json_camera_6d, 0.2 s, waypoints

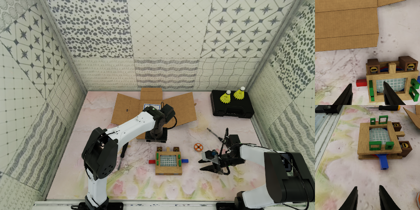R 216 297 819, -85 35 40, -1 -76 65, 32. L -3 180 854, 2 55 84, 100 5 -6, 46. Camera 882, 0 -64 -77
{"right": {"position": [0.216, 0.297, 0.819], "rotation": [-0.533, -0.544, -0.648, -0.010, -0.761, 0.648], "gripper": 0.032}, "left": {"position": [-0.003, 0.180, 0.854], "rotation": [0.075, -0.834, 0.547, 0.997, 0.052, -0.059], "gripper": 0.046}}

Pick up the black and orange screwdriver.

{"right": {"position": [0.216, 0.297, 0.819], "rotation": [-0.534, -0.544, -0.648, -0.011, -0.761, 0.648], "gripper": 0.034}, "left": {"position": [-0.065, 0.172, 0.844], "rotation": [0.155, -0.888, 0.432, 0.986, 0.112, -0.124], "gripper": 0.046}}
